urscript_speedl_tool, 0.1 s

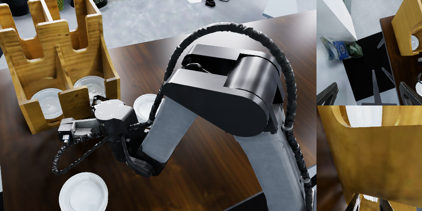R -100 519 451, -45 26 85, -10 -96 24, 31. L -421 240 280, -13 87 47, 98 3 21, 93. Camera 554, 7 75 66, 99 -10 0

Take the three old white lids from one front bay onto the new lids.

speedl(in_tool([0.002, 0.002, 0.020, 0.00, 0.00, 0.00]), a=5) # right
rq_move(173) # right
speedl(in_tool([0.000, 0.000, 0.000, 0.00, 0.00, 0.00]), a=5) # left
rq_move(0) # left
